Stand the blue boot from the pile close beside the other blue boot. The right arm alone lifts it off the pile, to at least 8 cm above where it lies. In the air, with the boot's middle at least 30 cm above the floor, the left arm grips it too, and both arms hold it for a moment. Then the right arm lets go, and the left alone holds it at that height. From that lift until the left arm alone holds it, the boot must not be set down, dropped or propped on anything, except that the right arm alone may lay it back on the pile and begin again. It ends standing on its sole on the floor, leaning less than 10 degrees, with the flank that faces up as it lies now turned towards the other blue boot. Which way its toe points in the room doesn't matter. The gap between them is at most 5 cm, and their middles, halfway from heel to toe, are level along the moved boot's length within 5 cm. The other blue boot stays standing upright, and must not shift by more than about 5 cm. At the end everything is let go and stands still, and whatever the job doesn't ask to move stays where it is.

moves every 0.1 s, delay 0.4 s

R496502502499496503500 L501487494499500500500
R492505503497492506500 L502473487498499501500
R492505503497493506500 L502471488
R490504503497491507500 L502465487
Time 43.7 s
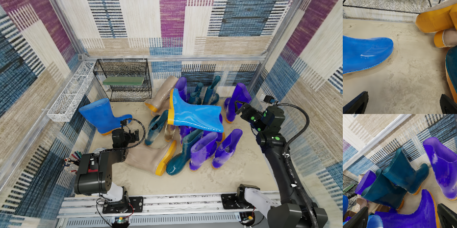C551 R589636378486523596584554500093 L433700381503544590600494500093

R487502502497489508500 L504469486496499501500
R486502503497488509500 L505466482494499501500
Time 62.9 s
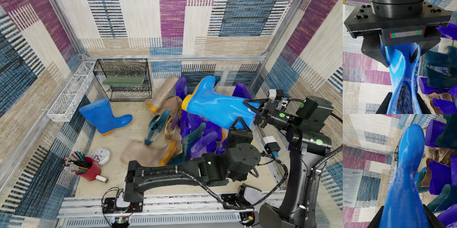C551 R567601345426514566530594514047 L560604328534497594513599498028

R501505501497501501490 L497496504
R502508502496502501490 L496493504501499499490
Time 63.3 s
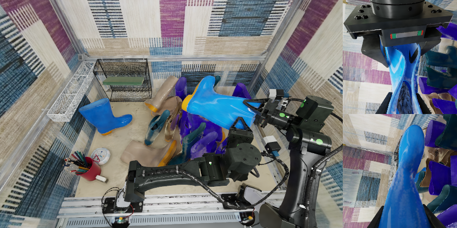C551 R567601346426514566531594514047 L561604328533497594513599498028

R507524508488505502490 L487475503503499497490
R508530509485506503490 L484468503504500496490
R507529509486505502540 L484468502503500496490
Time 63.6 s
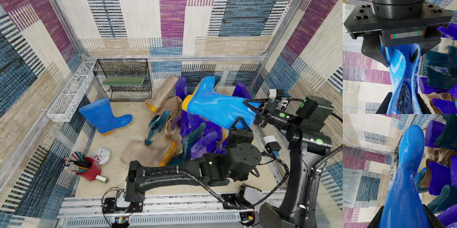C551 R567601346426514566531594514047 L561604328533497594513599498028

R507527509488504502540 L484468502503500495490
R506526508489504501540 L484468502503500495490
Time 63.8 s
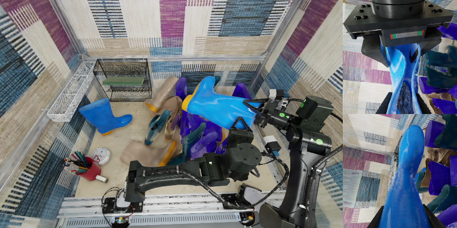C551 R567601346427515566531594513047 L561605328533497594513599498028

R507526508488504502509 L485469500503501495490
R506526508487504503500 L486469498503501496490
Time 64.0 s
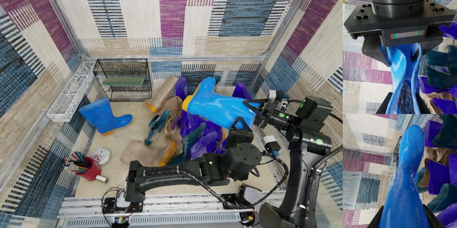C551 R567602346427516567530595510049 L561605328533497595512599499028

R507526509487504503500 L486469497503501496490
R506526509487504503500 L486469497503501496490
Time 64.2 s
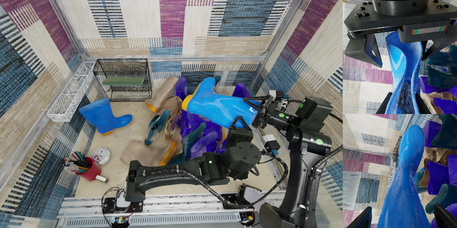C551 R567602346427516567531595511086 L560604329532497595513599499028

R506526509487504503500 L486470497503501496490
R518523510488508504500 L477469500502501495490
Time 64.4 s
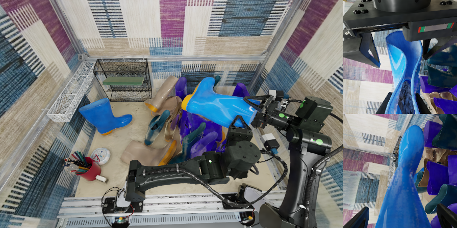C551 R567602346427516567531594512091 L560604330532497595513599499028

R530521512488512505500 L468469503500500493490
R542517511490517507500 L451466507498499491490
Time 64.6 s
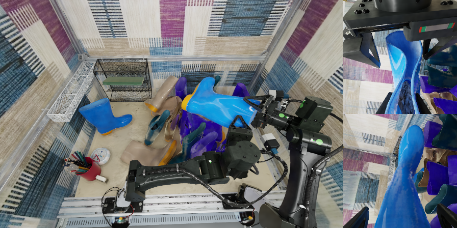C551 R567602346427516567531594512091 L560604330532497595513599499028

R546514509491518508500 L436461510497498490490
R548513506492518509500 L421454512497498488490
R548511503492517510500 L414450512496497486490
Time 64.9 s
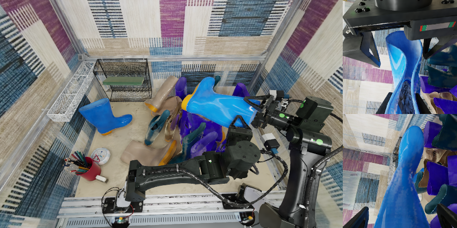C551 R569602346429515569532594511091 L560604330531497595514599498028

R547510500493517510500 L413453512496497486490
R546509498494516511500 L416459511496498486490
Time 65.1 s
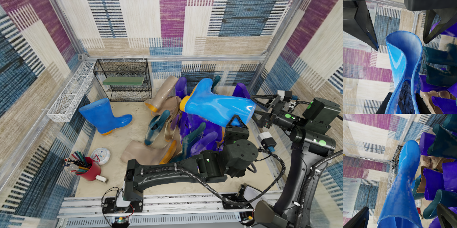C551 R576601347435514575532594510091 L557605332530499595515599496028

R532514500493511511500 L422469510496499488490
R520518504492506511500 L426474509496501488490
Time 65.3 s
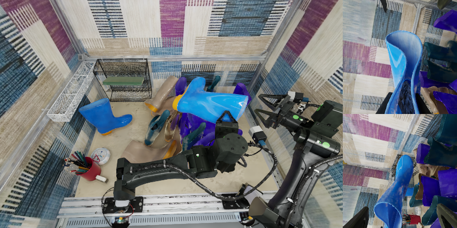C551 R583600347443512581532594508091 L547601334528500596520598494028

R511520506491502512500 L429476509495502486490
R511521507490503512500 L430476508495502484490
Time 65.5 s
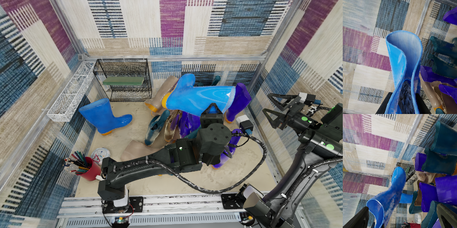C551 R590598346450510586533594508091 L534594338525500597529595492028

R512522507490504512500 L430475507495503481490
R512522508490504512500 L430474505496503479490
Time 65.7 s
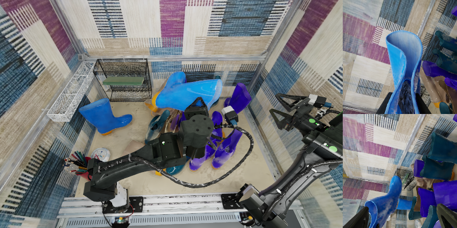C551 R594597345455509589533594507091 L523591341522501598535593491028

R513522508490504511500 L430472504497504476490
R513523508489504511500 L430469502498504474490
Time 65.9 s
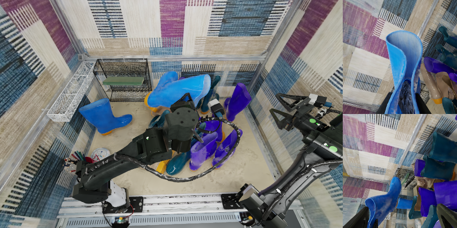C551 R594596344454508589533594509091 L513589344521503598541590488028

R513523508489504512500 L434467499500506474490
R512523507489504512500 L441465496502507474490
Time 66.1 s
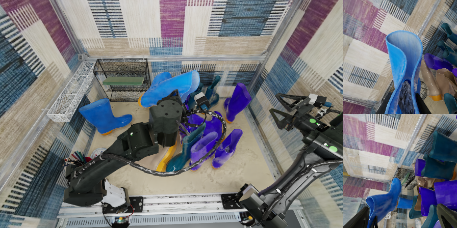C551 R594596344454508588533594509091 L503588347521507598547587484028

R511523507490504511500 L451462492506509477490
R512523508489504511500 L460459489509510479490
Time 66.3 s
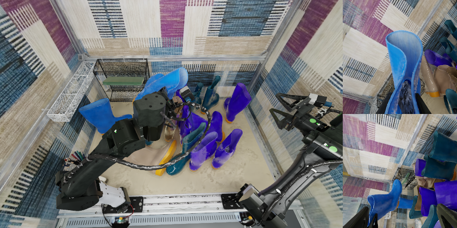C551 R594596344454508588533594509091 L493588351520510598555582481028

R513523508489504512500 L468457487513511481490
R514524508489505512500 L473456487515512484490
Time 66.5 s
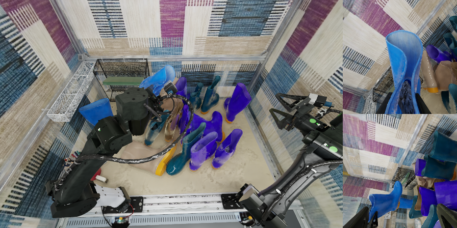C551 R593596344454508588534594509091 L482589354518514597562576478028

R512523507490505511500 L477458487517512487490
R512523508490504511500 L481459488518513490490
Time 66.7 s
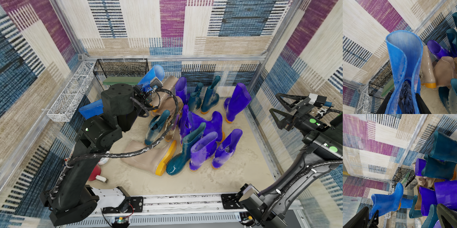C551 R593596344454508588534594509091 L473590357518518597567570474028

R514524509489504512500 L484462489518514492490
R515525509489505512500 L487460489519515493490
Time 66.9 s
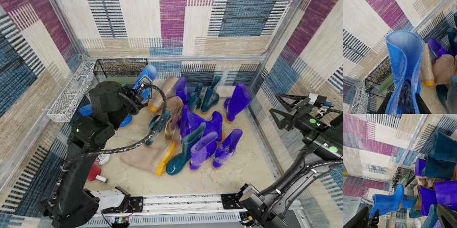C551 R593596344454508588534594509091 L466591358520521596571564471028

R514524509489505512500 L489461489519515494490
R513524509489504512500 L490461488520516496490
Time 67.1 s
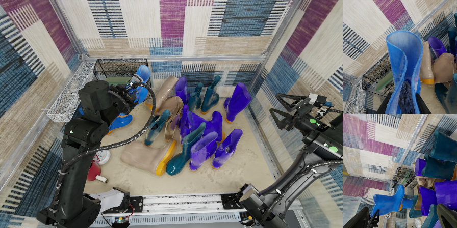C551 R593595344454508588534594509091 L460593359521523595574560469028

R515525509489505512500 L490464489519517496490
R515525509489505512500 L490466492519518496490
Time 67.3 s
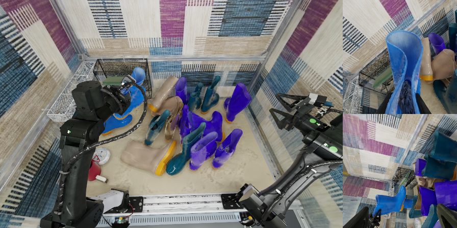C551 R593595344454508588534594510091 L454597361523526594576556466028

R514524509489505512500 L488470497518518495490
R515525509489504512500 L486475503516519495490
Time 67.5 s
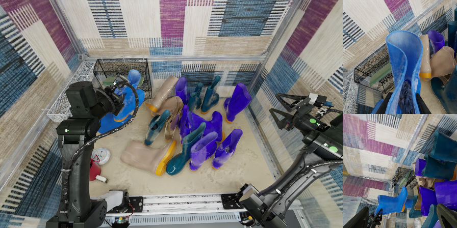C551 R593595344454508588534594510091 L448600362526528592578550463028

R515525509489505512500 L479484508516517493490
R514525509489505512500 L474492511515514493490
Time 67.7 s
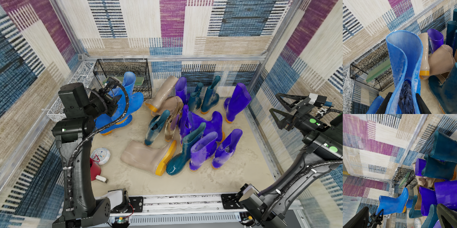C551 R593595344454508588534594510091 L443603362529529591580544461028

R513524509489504512500 L481498507518510496490
R515525509489505512500 L489500504519507499490
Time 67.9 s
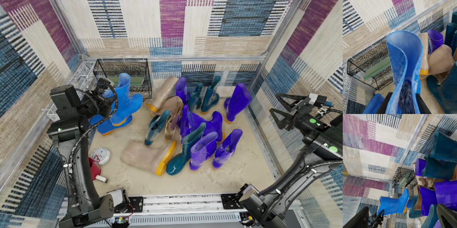C551 R593595344454508588534594510091 L437605363532529590583538458028

R515525509489505512500 L503503499521507503490
R514524509489505512500 L511501493523508506490
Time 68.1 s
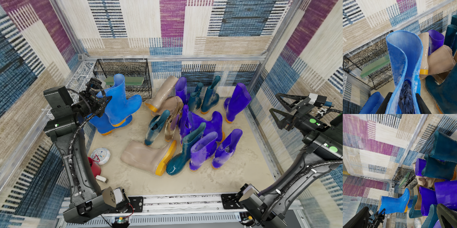C551 R593595344454508588534594510091 L429609366536528589585530457028

R515525510489505512500 L517502490523511509490
R515525510489505512500 L517504491523513511490
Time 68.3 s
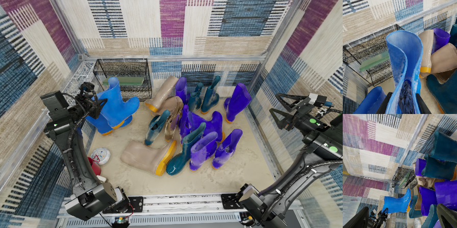C551 R593595344454508588534594510091 L422617369536527589588523458028

R515525509489505512500 L515503492521511511490
R515525509489505513500 L514502492520509510490
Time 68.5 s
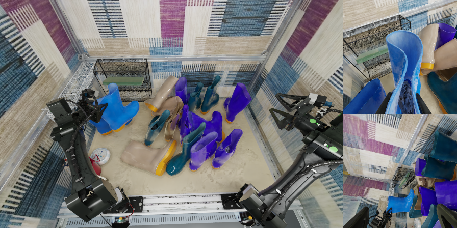C551 R593595344454508588534594510091 L419628371535527589589519459028

R515525509489505513500 L515491491520507510490
R515525509489505512500 L515480490521506510490
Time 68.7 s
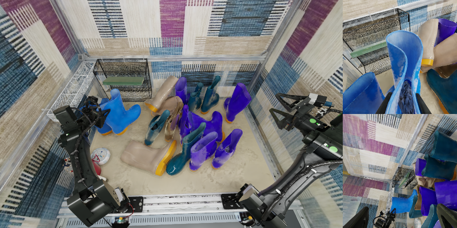C551 R593595344454508588534594510091 L420637370536526589589518458028

R514525509489504512500 L515474492521506510490
R514525509489504512500 L514474493519506510490
